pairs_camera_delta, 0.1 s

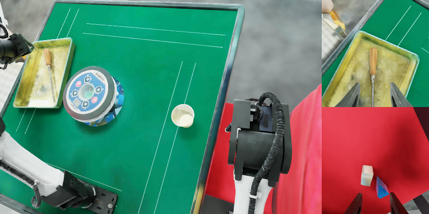R 313 174 828, 31 40 86, 46 73 -50, 39. L -487 -208 805, 5 -25 97, 91 -39 -14, 45. Camera 956, -27 -30 -91

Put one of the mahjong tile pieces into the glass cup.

R: position x=-1 y=-16 z=+6 rotation rx=+3.4 ry=-1.0 rz=+0.9 grip=-1 | L: position x=+1 y=+1 z=-1 rotation rx=-0.3 ry=+0.3 rz=-0.4 grip=-1
